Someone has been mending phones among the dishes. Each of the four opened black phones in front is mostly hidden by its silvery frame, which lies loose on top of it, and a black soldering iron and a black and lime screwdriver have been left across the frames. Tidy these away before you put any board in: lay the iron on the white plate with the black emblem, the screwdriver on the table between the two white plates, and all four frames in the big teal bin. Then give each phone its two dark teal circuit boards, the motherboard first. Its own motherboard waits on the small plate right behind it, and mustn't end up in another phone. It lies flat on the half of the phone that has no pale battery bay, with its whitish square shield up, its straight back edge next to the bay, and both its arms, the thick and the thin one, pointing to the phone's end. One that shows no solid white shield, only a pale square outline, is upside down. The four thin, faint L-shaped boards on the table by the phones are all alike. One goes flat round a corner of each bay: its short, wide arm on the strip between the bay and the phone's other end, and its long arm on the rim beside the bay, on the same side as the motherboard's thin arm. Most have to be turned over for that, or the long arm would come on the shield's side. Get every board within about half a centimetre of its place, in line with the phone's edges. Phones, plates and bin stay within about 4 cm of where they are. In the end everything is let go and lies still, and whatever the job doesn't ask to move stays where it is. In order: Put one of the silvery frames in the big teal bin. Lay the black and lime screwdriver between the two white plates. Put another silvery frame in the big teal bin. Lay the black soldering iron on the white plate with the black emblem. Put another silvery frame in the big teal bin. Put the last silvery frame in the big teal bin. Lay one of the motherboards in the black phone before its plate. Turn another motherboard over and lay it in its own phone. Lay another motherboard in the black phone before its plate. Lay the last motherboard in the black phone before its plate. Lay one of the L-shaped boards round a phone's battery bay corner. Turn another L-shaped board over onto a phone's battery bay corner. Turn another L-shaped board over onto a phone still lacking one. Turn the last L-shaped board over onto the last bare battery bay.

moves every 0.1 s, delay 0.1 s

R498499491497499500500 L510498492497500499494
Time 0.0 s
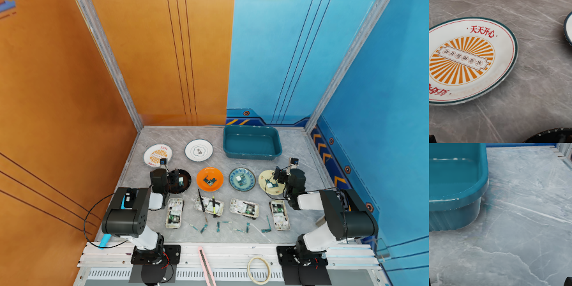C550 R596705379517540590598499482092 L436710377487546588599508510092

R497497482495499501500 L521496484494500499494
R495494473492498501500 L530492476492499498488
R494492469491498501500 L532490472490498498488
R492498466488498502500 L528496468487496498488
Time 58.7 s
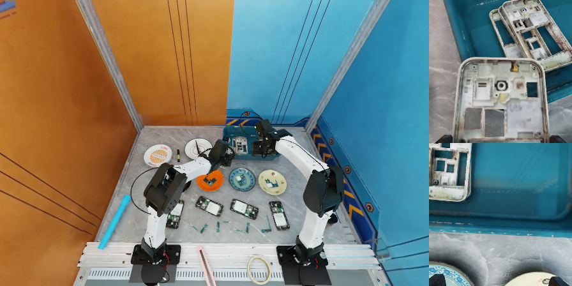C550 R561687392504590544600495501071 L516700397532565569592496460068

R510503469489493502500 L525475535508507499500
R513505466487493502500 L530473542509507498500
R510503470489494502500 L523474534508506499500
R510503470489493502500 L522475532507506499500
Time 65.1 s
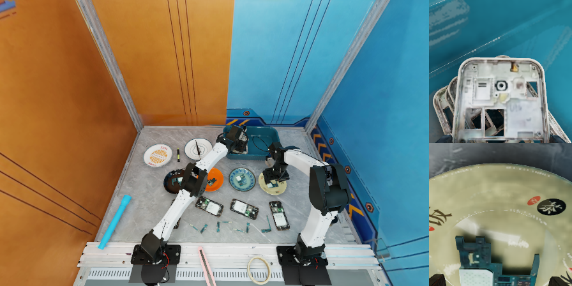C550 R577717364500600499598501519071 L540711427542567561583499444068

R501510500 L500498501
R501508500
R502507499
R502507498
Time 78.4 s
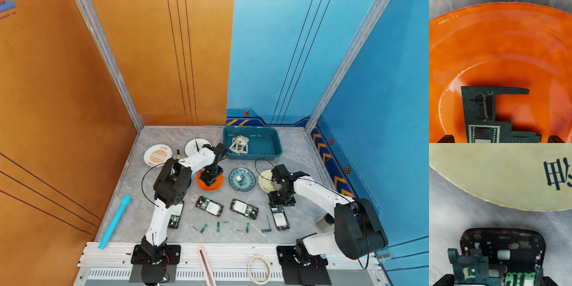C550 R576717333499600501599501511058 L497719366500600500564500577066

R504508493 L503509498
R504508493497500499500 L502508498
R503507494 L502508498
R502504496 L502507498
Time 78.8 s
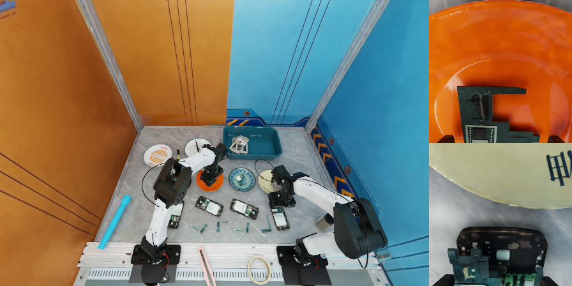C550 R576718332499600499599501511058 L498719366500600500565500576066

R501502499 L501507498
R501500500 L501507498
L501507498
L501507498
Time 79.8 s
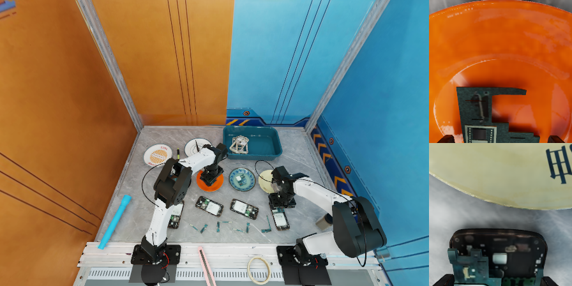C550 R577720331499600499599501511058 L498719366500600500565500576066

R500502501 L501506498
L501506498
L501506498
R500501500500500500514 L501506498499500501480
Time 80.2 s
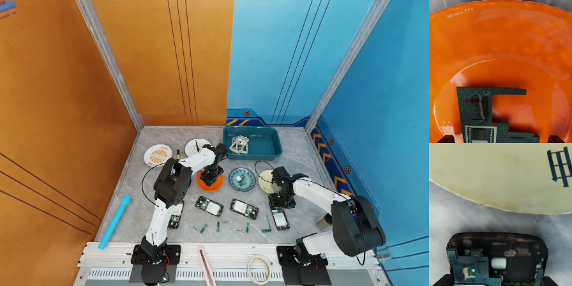C550 R577720332499600499599501511058 L498719366500600500565500576066

R500501500500500500513 L501506499499500501480
R500500500500500500509 L500505499499500501490
L499505498498500501494
L499505497498500501494
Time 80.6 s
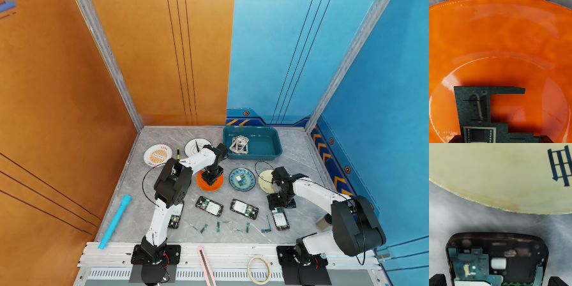C550 R577721331499600499599501511070 L498719366501600501564499576053

L499505497498500501494
L499504497498500501504
L499504497
L499504497
L499504497
L499504497
L499504498
L499504498
L499504498
R500491500 L499498498
R500482500 L499491498
R492469506503498505500 L500474496499501498500
R485458512508497510500 L501458494501502495500
R476463517512496516500 L503453490504504489500
R470474516512495520500 L506448489508505482500
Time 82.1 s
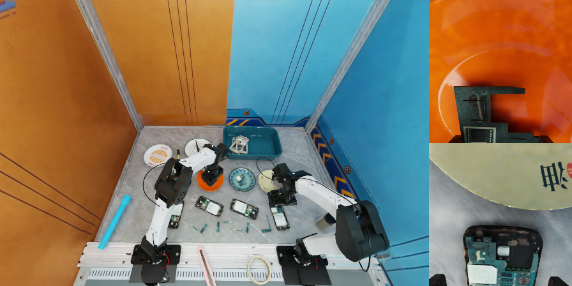C550 R575713334495600504599504513070 L498718365501600497565502576053

R466484516512493522518 L507450487510507478500
R464486519514492523518 L510456489512508475500
R463486519516491524510 L513463493513508474500
R463484519518491525500 L513465495513508473500
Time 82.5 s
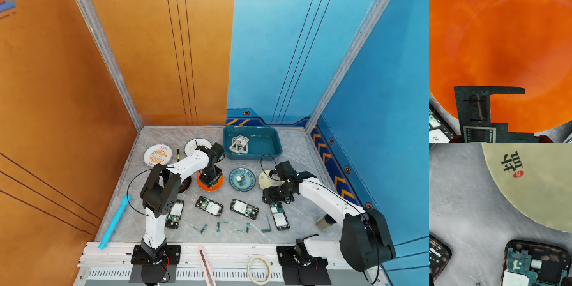C550 R567710337477597512596520519087 L499709357517599499567489573053

R463481519519490526500 L514463497515508472500
R464479519520489526500 L515461498516508471500
R464476518520488525500 L516459498516508471500
R464474517521488525500 L517459498516508471500
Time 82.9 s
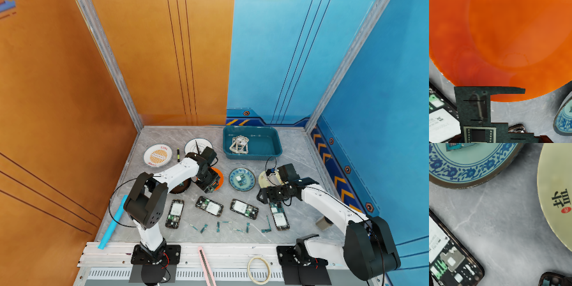C550 R559708340457588522588536530088 L500705350538593502567471569053

R465472515521487525500 L517459498517508471500
R466470513522486525500 L516458497517509471500
R467467511522485525500 L516457497518509470500
R468465509523484525500 L516455498518509470500
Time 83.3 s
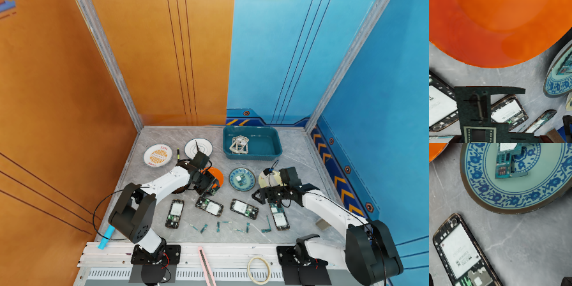C550 R552705342439574528577547543088 L502701345557582505561454564053

R469463507523484525500 L516455496518509470500
R470462505523483525500 L517453496519509469500
R471460502524482524500 L516453496519508469500
R473459500524482524500 L515452495519508469500
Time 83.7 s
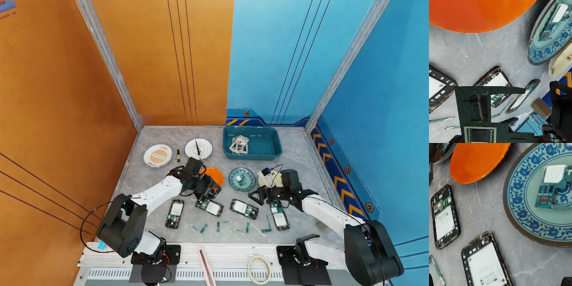C550 R545701342422556529561553559088 L504697340574567506552437557053

R475460496524481523500 L515450495519508468500
R476461493523481522500 L514448495519508468500
R478460490523480521500 L513447494520508468500
R479459488523480521500 L513445493520507468500
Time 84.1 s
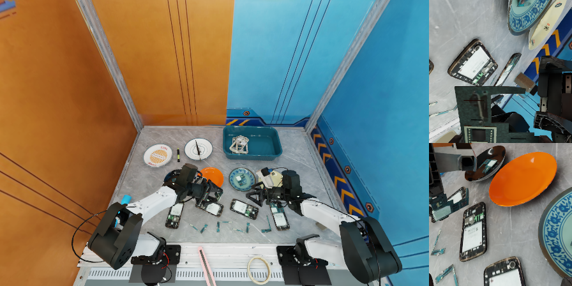C550 R539695341410536525542551575088 L507694335587548505539424551053

R481459485523479521500 L512444492521507468500
R482459481523479520500 L511443491521508467500
R485463481520481517500 L510444493521507471500
R488466483518484514500 L508448495520506476500
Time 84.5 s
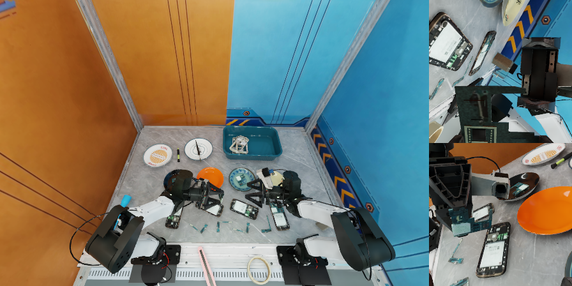C550 R535688339403517516521543588088 L509689331596527505522414546053

R491471485515487511500 L506452496519505480500
R492476486513489509500 L505458495518505482500
R493479486511490508500 L504463494516504484500
R494482486510490507500 L503465493515504485500
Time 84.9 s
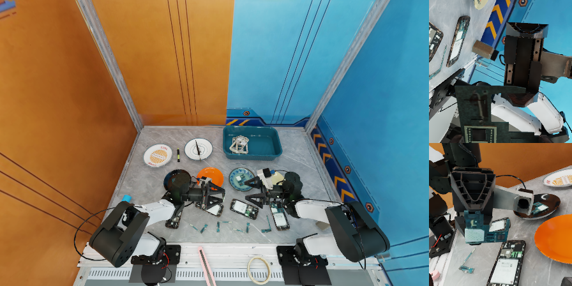C550 R533682336400506507509534594088 L510684330599513503511409541053

R495485488507492506500 L501466495515503487500
R496487491506494504500 L500468497515502489500
R497490492504496503500 L500471498514501491500
R498492493503496502500 L500474498513501493500
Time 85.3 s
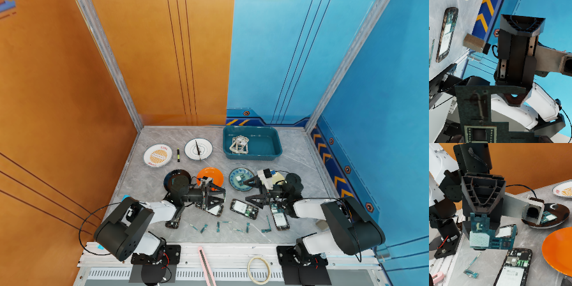C550 R532680334400502503503530595088 L511682329600507502506408538053

R498493494503497502500 L500476499512501494500
R498494494502497502500 L499477499511501494500
R498495495502498501500 L499478499511501494500
R499497497 L499480500510500495500
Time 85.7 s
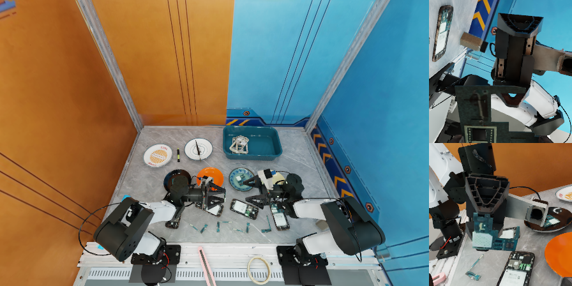C550 R532678333400501501501528596088 L511680329600505501504407536053

L500486501507500496500
L500492501504500498500
L500497502
L500499502
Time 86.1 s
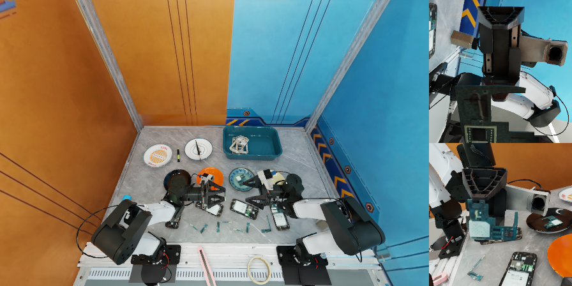C550 R531678333400500500500527596088 L511676328600501500501404529053

L501499502
L501499502
hold
hold
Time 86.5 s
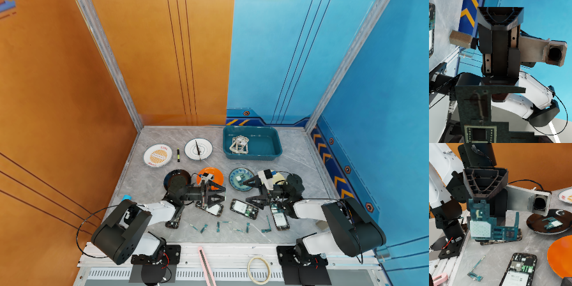C550 R531678333400500500500527596088 L511675328600500500500404528053

L500502501
L500502500
L500502500
L500502500
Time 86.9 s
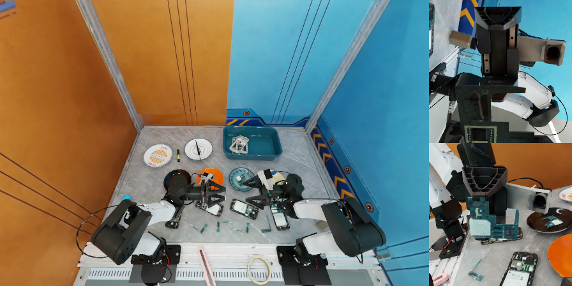C550 R531678333400501500500528596088 L511675328600500500500404528053

L500502501
L500502501
hold
R493499500
R486499499
R473498499
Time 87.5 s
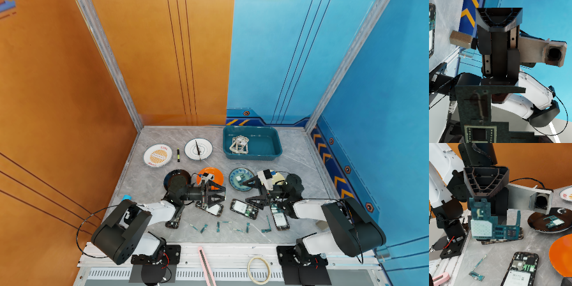C550 R530678332400501499499528596088 L511676328600501500501404529053

R467498503
R469498508500504500500
R474500512499506500500
R478501513499506500500
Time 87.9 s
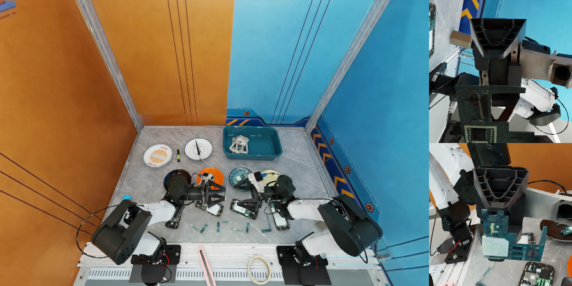C550 R521678329400501495495527596088 L511675328600501500501404529053

R480500512500505500500
R483499511500505500500
R486498510500504500500
R487499509500504500500
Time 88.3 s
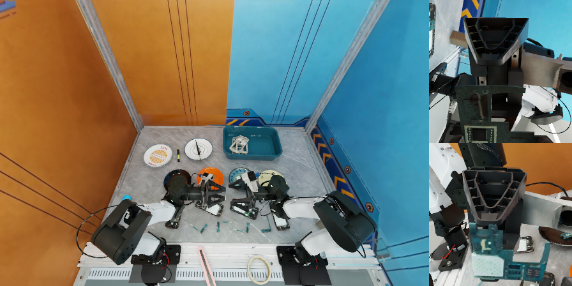C550 R515678329400501497497528596088 L511676328600501500501404529053

R488500509500503500500
R488501509500503500500
R489500509500503500500
R491499508501503501500
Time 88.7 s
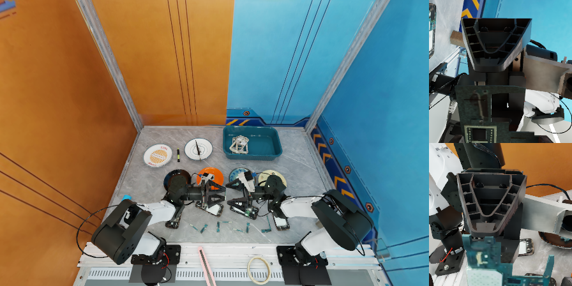C550 R512678330400502498498528596088 L511676328600501500501404529053

R493499508
R495499508
R496497507
R497495506502502502500
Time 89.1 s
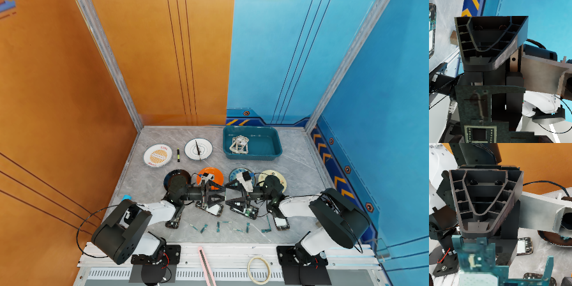C550 R511679330400503499499529596088 L511676328600501500501404529053

R497494506502501502500
R497495505
R498496503
R500498502
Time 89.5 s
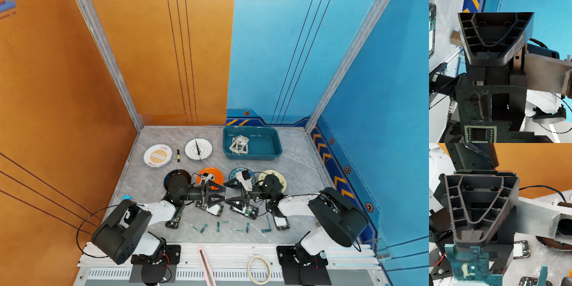C550 R510678331400502499500528596088 L511676328600501500501404529053

hold
hold
hold
R500500500499500500464
